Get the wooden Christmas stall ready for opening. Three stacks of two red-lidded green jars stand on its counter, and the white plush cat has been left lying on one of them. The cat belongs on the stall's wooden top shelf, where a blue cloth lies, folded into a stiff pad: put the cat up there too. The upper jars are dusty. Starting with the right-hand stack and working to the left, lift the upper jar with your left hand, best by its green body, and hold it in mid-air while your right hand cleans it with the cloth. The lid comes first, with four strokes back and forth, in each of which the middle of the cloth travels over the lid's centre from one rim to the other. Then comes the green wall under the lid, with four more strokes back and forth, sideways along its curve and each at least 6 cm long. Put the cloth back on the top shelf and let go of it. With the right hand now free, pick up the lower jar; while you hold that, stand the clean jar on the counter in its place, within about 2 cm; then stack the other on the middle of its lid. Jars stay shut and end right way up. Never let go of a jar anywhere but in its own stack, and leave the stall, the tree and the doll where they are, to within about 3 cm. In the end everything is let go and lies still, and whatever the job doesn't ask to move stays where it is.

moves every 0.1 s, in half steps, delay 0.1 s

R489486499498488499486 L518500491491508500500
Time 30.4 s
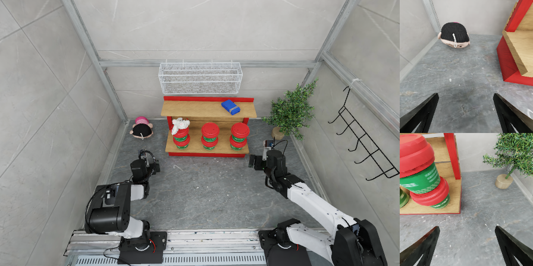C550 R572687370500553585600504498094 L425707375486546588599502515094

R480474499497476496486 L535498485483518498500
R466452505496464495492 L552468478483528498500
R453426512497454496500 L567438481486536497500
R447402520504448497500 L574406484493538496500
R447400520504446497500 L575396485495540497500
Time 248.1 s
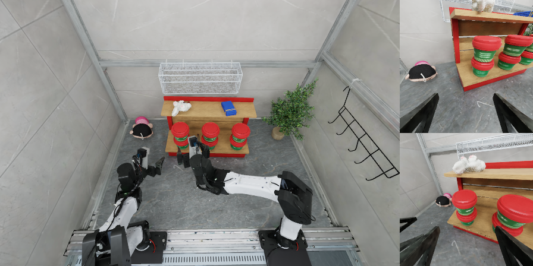C550 R484663368467518593594504533094 L443679366536517592593499464094

R514544490490500484500
R511524492492500489500
R509516496495500493500
R509514496495500493500
R506512497497500494500
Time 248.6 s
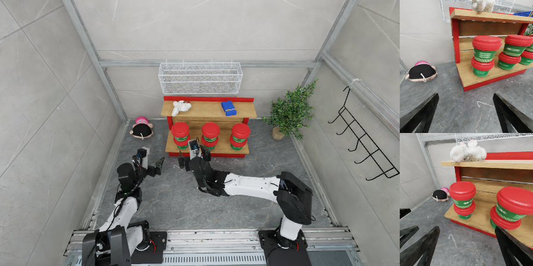C550 R485668367468522592595500532094 L443679366536517592593499464094

R506512497497500494500
R506512497497500494500
R507512495497500494500
R508510497497500494500
R506510497497500494500
R506508497497500494500
R506506497497500494500
R506506497
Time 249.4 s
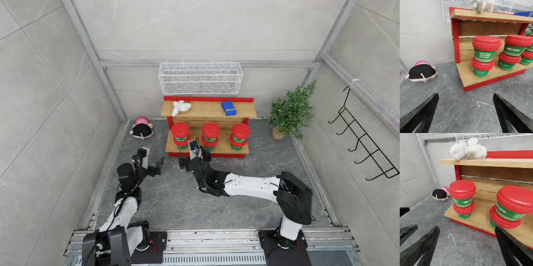C550 R485669366469523592595499532094 L443679366536517592593499464094

R505504498
R505504498
R504502497
R504502497
R504502497
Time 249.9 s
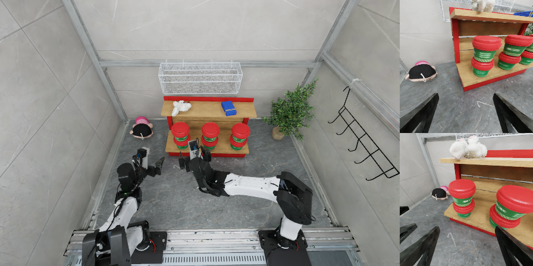C550 R486670366469524592595499532094 L443679366536517592593499464094

done
